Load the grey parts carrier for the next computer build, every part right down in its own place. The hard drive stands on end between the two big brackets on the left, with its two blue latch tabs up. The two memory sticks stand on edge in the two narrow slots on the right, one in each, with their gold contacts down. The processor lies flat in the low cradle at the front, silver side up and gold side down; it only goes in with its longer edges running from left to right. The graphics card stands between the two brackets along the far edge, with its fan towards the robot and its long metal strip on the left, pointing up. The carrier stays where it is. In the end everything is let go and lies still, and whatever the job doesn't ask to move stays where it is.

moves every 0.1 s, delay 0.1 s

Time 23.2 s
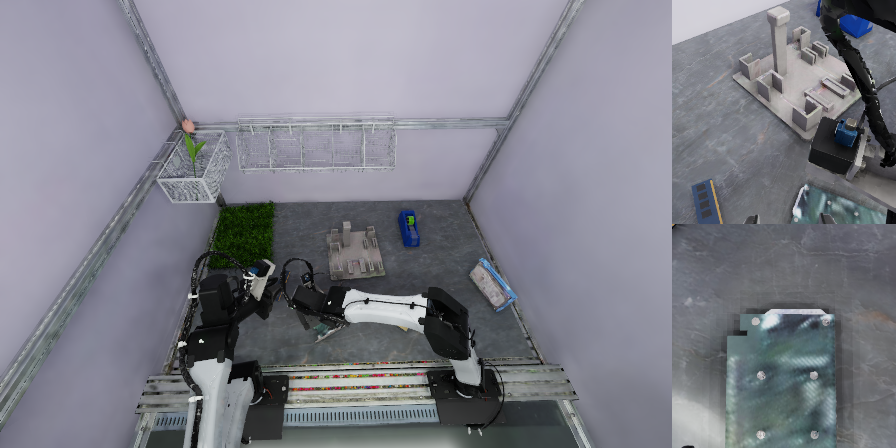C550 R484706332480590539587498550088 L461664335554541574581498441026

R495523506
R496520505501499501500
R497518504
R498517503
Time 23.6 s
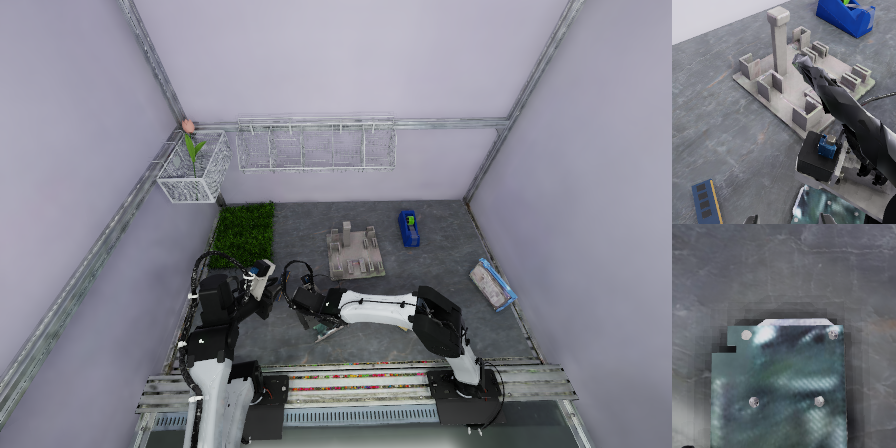C550 R483712334480590540587498549088 L461664335554541574581498441026

R499516503
R500515503
R501515503
R501515502
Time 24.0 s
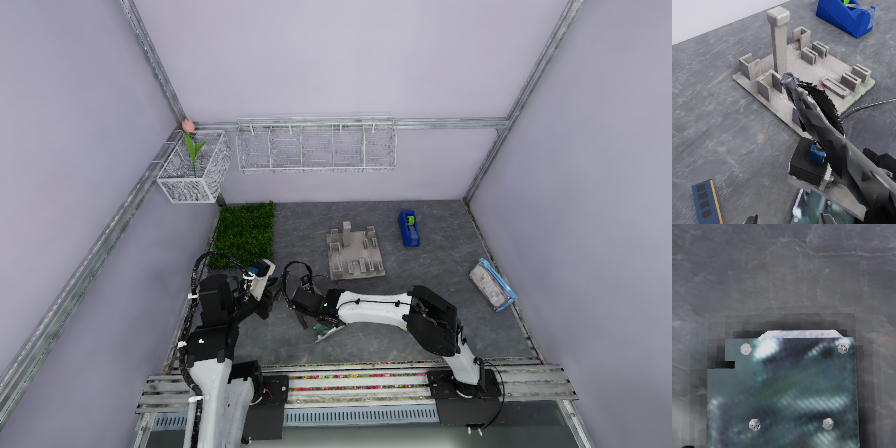C550 R482715335479589540587499549088 L461664335554541574581498441026

R501513501
R502511499
R503509498
R503507498
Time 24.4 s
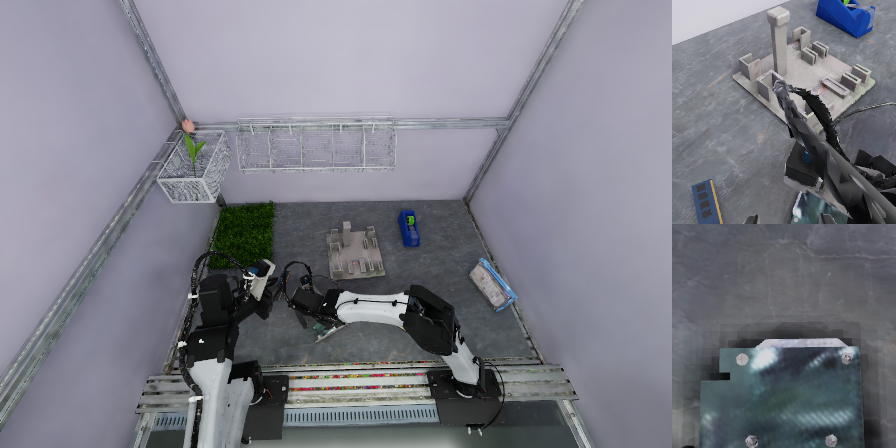C550 R482717336479589540587499549088 L461664335554541574581498441026

R503507498
R503507498
R502506498
R501503499
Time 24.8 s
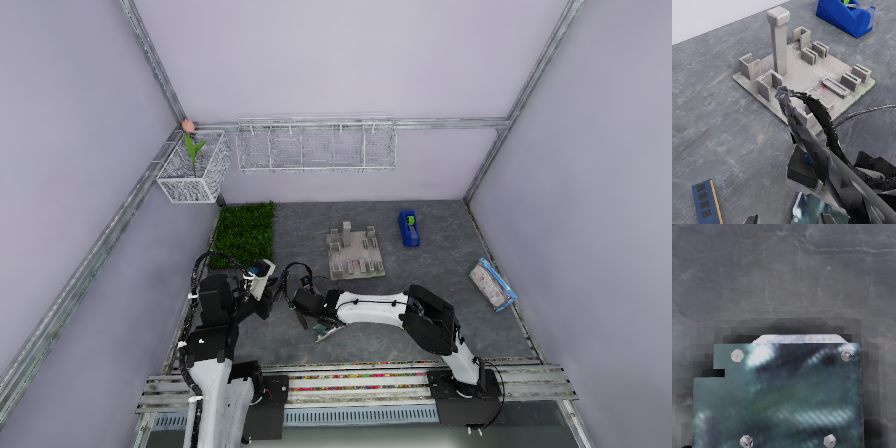C550 R482718335480589540587498550088 L461664335554541574581498441026

hold
hold
R500500499499500500460
R500500499499500500460
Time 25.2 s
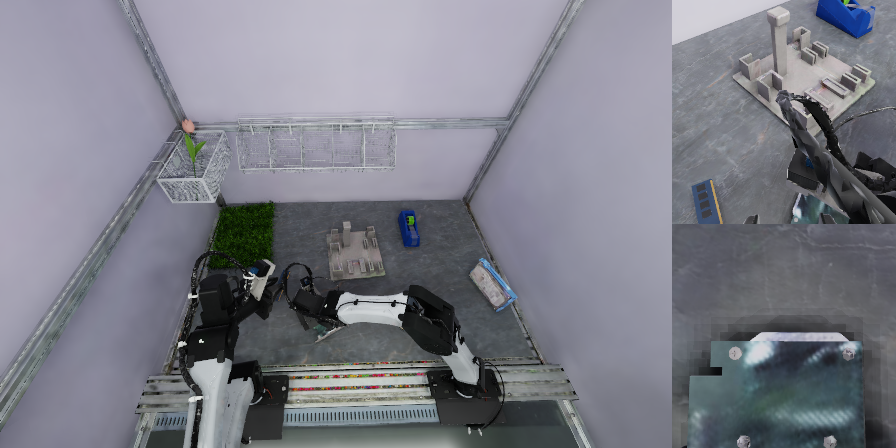C550 R482718335479589540586498550079 L461664335554541574581498441026

R501500500499500500460
R500500499499500500460
R500500499499500500460
R500500499499500500460
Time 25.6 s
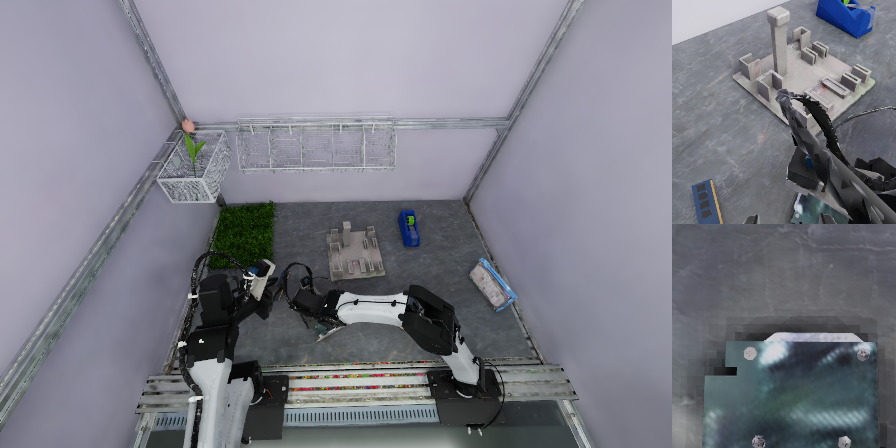C550 R482718335479589540586498550069 L461664335554541574581498441026

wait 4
R500490499 L504499501504501502500
R500480499 L508498501509502504500
R503469501498502501490 L513498501515503507500
R503458504497504503490 L516502502518504509500
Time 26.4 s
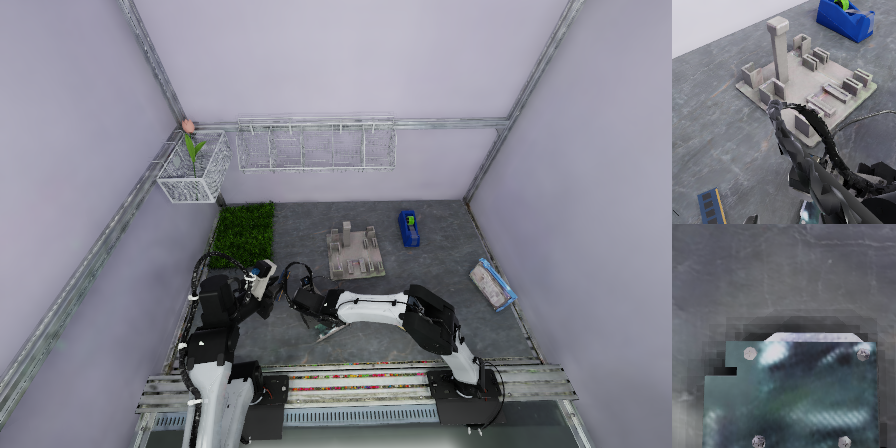C550 R483718335480590538586498550069 L463661335554537575580505440026

R505455511494508506490 L516505505519503511500
R507453515492511509490 L514503507521501512500
R511456517489514512490 L513500508523501512500
R513461516487516513490 L513499509525500512500
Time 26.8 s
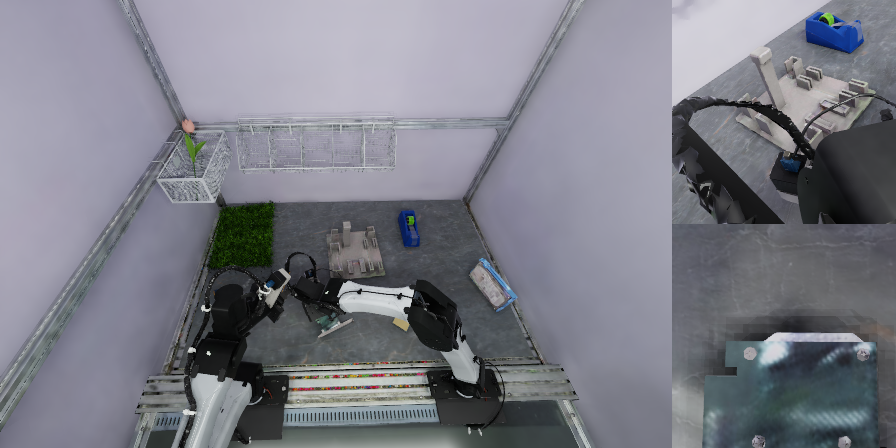C550 R487713338484594530590501544069 L470661334557528578574524437025

R510462516486518515490 L516502506523503513500
R507461517486519516490 L519504503523505514500
R507459515486519517490 L517501504524503514500
R508459510485518516490 L515497506526502513500
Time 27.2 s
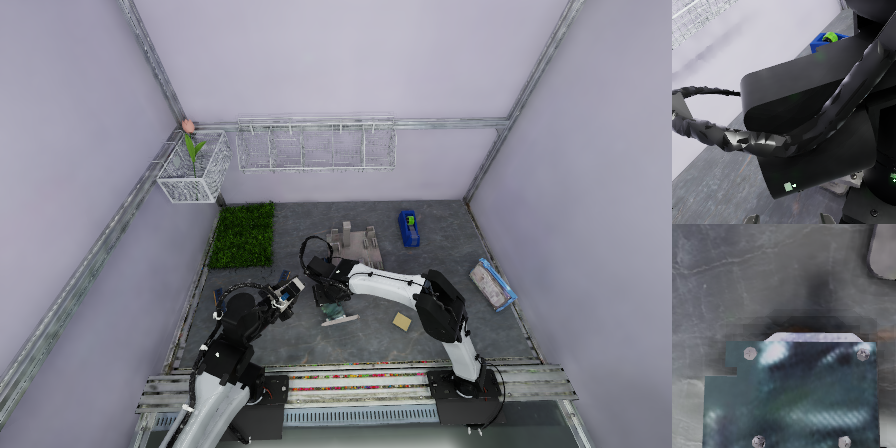C550 R493710343482597516596514525069 L476661335559517579565547441025

R509459508485517516490 L515495506527502512500
R509459508485517515490 L515495507527501512500
R509458507485518515490 L516496506527502513500
R509457507485518515490 L517495505527502513500
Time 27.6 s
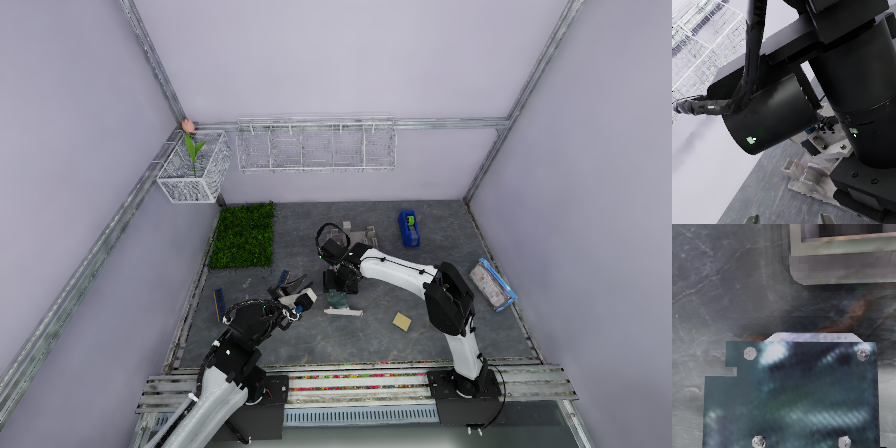C550 R500706348474597501597526499069 L483660336563505578553570452025

R509456506485518515490 L516494504528503512500
R509455505485517516490 L518494502528503512500
R509454505485517516490 L518493501528504512500
R510453504485517516490 L519492499528505511500
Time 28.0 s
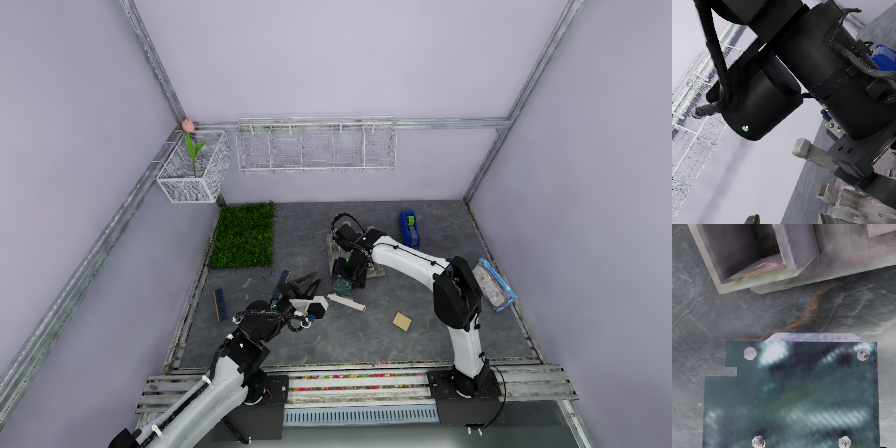C550 R505701351466593491592532477069 L488660337566497575542584466025

R510451504485517515490 L518491498529505511500
R510450503485517515490 L520491495529506511500
R510449502485517516490 L521491493529507511500
R510449501485516516490 L520490492529507511500
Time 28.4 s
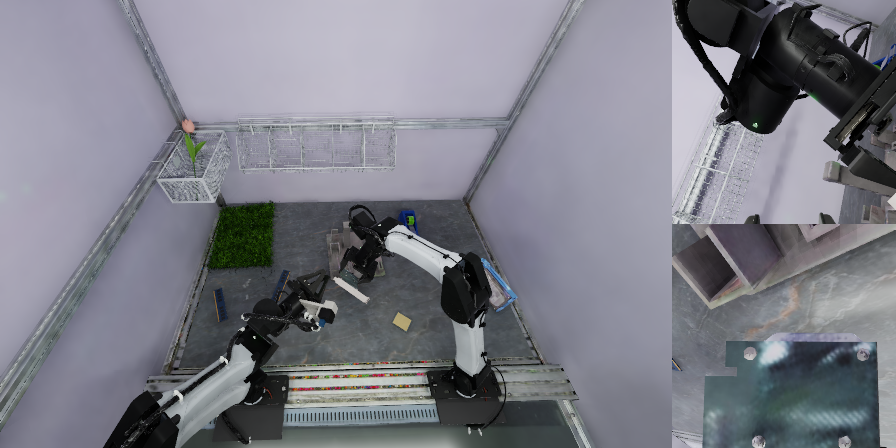C550 R511694355454587483582534454069 L494660339570489570529595486025

R511448501485516516490 L520492491529507511500
R510448500485515516490 L519491490528508510500
R505455498490511514490 L514491490522507507500
R503457496491509513490 L512490491520506506500
